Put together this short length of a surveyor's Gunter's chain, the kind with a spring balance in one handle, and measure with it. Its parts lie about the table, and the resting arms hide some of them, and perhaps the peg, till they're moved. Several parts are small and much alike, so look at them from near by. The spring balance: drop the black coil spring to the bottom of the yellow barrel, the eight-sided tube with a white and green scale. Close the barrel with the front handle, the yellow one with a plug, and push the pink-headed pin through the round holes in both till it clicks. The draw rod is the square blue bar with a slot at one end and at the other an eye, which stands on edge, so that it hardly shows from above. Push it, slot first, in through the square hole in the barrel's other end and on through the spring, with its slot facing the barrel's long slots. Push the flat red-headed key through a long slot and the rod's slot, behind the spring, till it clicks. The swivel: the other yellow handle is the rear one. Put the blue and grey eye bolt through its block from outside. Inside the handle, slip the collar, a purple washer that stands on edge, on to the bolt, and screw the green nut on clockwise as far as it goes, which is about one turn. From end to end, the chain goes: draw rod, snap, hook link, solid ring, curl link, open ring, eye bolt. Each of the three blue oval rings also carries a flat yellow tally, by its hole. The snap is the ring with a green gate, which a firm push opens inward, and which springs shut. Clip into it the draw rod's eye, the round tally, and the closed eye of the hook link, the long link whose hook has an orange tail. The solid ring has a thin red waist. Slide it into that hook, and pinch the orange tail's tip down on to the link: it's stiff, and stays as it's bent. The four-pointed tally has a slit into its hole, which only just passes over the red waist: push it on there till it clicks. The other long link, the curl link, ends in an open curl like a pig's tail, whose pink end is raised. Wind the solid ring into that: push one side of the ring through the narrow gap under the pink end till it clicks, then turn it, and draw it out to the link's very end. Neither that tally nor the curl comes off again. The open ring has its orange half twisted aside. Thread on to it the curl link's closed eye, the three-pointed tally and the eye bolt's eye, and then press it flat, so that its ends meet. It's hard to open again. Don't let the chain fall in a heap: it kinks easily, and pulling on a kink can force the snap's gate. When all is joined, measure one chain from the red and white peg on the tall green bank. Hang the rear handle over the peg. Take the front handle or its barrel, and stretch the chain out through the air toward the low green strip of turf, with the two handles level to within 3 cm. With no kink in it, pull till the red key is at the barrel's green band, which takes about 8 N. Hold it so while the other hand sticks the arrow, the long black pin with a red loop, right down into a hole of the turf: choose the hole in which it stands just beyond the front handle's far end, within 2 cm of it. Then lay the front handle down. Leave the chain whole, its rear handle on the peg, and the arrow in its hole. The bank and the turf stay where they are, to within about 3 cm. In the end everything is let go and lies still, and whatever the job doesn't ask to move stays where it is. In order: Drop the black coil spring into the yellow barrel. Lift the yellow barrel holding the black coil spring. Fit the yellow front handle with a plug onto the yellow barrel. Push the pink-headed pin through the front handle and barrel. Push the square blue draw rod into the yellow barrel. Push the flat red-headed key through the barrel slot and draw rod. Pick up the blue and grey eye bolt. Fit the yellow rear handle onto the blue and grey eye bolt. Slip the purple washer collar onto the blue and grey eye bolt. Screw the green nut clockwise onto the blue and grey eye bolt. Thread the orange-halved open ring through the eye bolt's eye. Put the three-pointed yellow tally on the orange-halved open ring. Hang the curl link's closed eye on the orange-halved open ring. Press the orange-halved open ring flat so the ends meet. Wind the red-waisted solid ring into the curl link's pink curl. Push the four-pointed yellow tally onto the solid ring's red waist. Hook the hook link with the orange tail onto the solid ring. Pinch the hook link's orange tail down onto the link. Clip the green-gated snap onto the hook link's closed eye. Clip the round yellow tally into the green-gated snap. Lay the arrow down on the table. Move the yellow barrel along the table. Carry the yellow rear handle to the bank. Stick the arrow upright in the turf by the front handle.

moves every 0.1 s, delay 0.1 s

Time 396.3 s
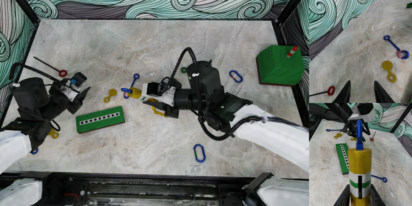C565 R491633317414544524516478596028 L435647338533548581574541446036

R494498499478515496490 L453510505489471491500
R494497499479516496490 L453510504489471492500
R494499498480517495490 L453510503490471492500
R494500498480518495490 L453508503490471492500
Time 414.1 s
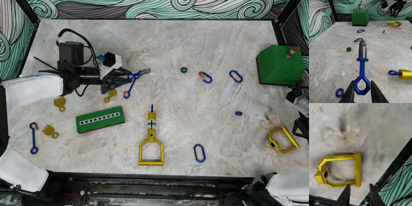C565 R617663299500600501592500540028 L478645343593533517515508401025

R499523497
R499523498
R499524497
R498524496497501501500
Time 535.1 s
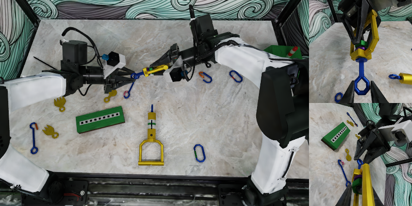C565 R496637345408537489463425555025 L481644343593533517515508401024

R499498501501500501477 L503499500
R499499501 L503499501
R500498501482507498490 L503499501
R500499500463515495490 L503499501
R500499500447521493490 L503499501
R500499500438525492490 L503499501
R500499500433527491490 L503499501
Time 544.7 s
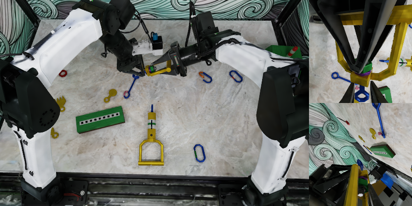C565 R497637345408537490535571438025 L488640345545589491507487401024

L498500500
L498500500
L498500500
L498500500
L498500501
L498500501
L498500501
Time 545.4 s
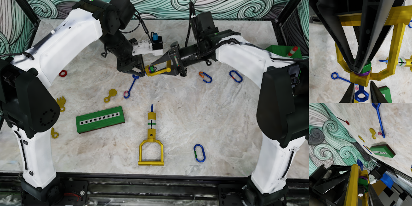C565 R497637345408537490535570438025 L488640344545589491507486401024

L498500501
L498500501
hold
hold
hold
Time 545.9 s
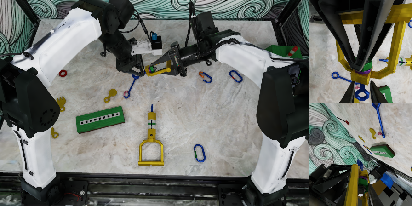C565 R497637345408537490535570438025 L488640345545589491507486401024

hold
hold
L501503498500500501494
L502505497499500501494
L503505496
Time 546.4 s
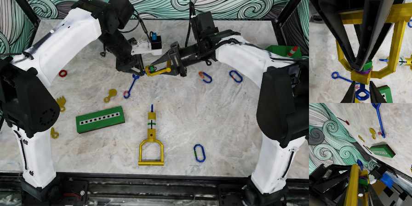C565 R497637345408537490535570438025 L488640345545589491506486401018

L502506497
L501505497
L501505498
L501505497
L501505497
L501505498
L501505498
L501506498
L501505497
L501505497
L501505497
L501505497
L501505497
L500504498
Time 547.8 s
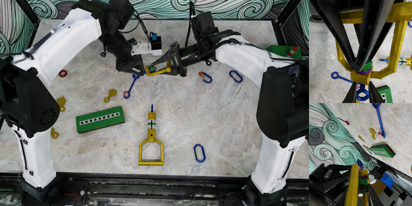C565 R497637345408537490535570438025 L488641344545589490507486401018

L500502499
hold
hold
hold
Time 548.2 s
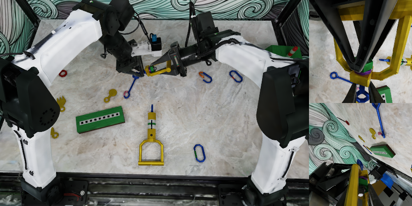C565 R497637345408537490535570438025 L488642344545589490507485401018

hold
L501499500501500500481
L500499500501500500481
L500499500501500500493
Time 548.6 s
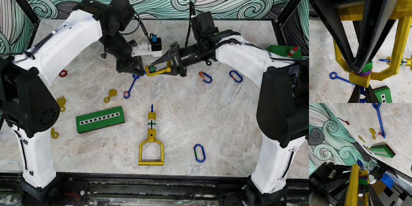C565 R497637345408537490535571438025 L488642344545589490507485401008

L500498501501500500493
L500498501501500500493
L500498501
L500498501
L500498501
L500498501
L500498501
L500498501
L500498501
L500498501
L500498501
L500498501
L500498501
L500498501
L500498501
R500499500500500500514 L500498501
R500499500500500500511 L500498501
R500499500500500500509 L500498501
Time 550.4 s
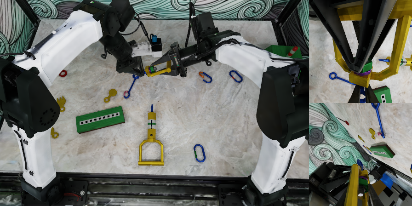C565 R497637344407536489535570438035 L487642344544589490507485401007

L501497500
R501502502 L501497500
R501502502 L501497500
R510499504 L501497500
R519495505 L501497500
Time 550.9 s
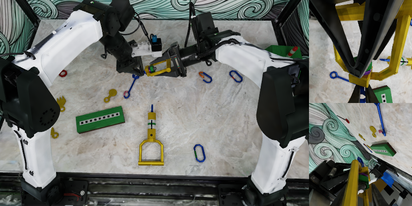C565 R497636344407535489534570437035 L487642344544589490508485401008

R532490507502501498500 L501497500
R543489508502501498500 L501497500
R550488507502501498500 L501497499
R537494502 L500498498
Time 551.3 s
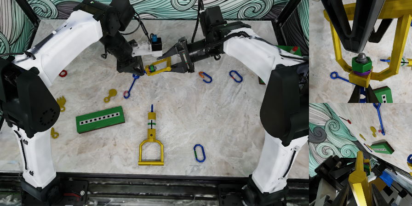C565 R507631347407537491534572439035 L488642345545589491508486401008

R528506500506497495500 L499498498
R523517500512495491500 L499499497
R522525503517493487500 L498498499498497500493
R523532506520492484500 L497498500496493500493
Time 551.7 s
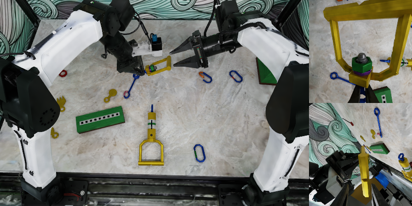C565 R513629347409540492538577449035 L488642345545589491508485401008

R524535509521492482500 L496498500492487500493
R526536510522491481500 L496498501489481500493
R526536510522490481500 L497498500487477499493
R527535511522490480500 L498498500486475498493
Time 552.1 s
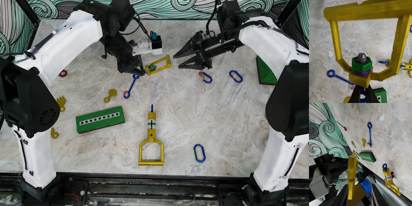C565 R518636350416555496554580472035 L488643344545589490524477406008

R528535511521489480500 L498498500485475498493
R529534512521488480500 L498495501485474497493
R530534512520487479500 L498493502485474496493
R531534512520486479500 L498493502485473496493
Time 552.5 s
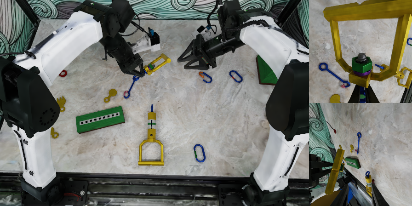C565 R523642352426567500567574495035 L487643344546588489546466418008

R531533511519485478500 L498493502484474496493
R532532511518485478500 L498493502484474496493
R533531511517484478500 L499492502485474496493
R533530511517484478500 L498493502484474496493
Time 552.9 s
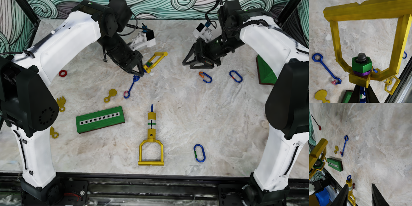C565 R528646354436577503576563515035 L487643344548587488562457435008

R534530511516483478500 L498493502484474496493
R535529511515482477500 L498493502484474496493
R535529511514481477500 L498493502484474496493
R536529511513481477500 L498492502485474497493
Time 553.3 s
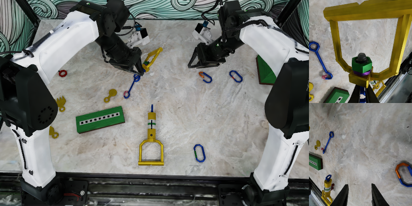C565 R535652357451587506581543539035 L486644344551585486577448463008

R536527512512481477500 L498491503485475497493
R537525512512481476500 L498490503485475497493
R537525512511480476500 L498489503485475496493
R535523511509481477500 L498490503486476496493
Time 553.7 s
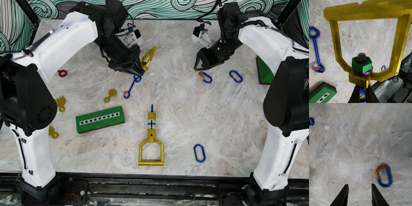C565 R542656359466594509578523558035 L486644344553583486583445489008

R530521508506485481500 L498490502489481497493
R528519507505486482500 L498489502490483497493
R526517506504487483500 L498488503492485497493
R524516505503487484500 L497488503492486496493
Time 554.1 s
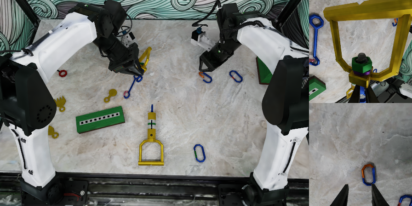C565 R546658361475596511572511569035 L486644344555582485584446507008

R522516504502489486500 L497489503494488497493
R518515503501493489500 L497489503491485497493
R516512502500496491500 L497489502489481497493
R514511501499498493500 L497489502486478497493
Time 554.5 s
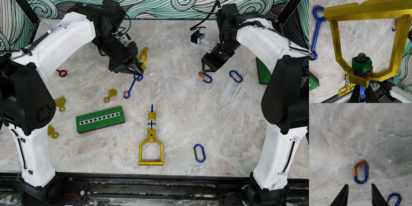C565 R548659362481597512567504574035 L486643345556581485582447523008

R513511500499499494500 L496490502485477497493
R512511499498499494500 L496489503484476497493
R511511499498500494500 L496489502483476497493
R511511499498500494500 L496489502483476498493
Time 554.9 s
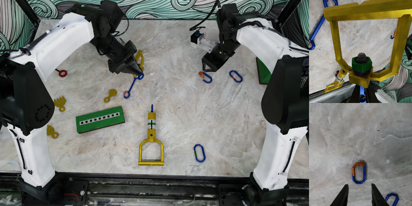C565 R548659362482598512566503575035 L486643345559579485573455551008

R512511499498500494500 L496488502483476498493
R512511499498500495500 L496489501482476498493
R512511499498500495500 L495489501482476498493
R512511499498500495500 L495489500482476498493
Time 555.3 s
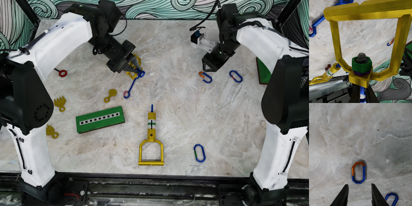C565 R549659362482598513566502575035 L486643345561577485562465570008

R511511499498500495500 L495489500481476498493
R511511498498500495500 L496489500481477497493
R511511498498500495500 L496489501481477497493
R511511498497500495500 L495490500481477498493
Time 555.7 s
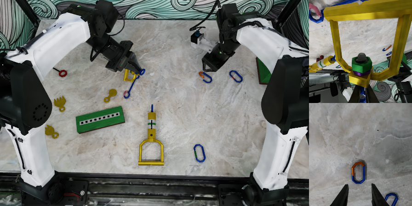C565 R549659362482598513566502575035 L485642346564575485546479586008

R512511498497500495500 L495490499480477498493
R512511498497500495500 L496490499485483498493
R511511498498500495500 L496490499491488498493
R511511498498500495500 L497490499495493498493
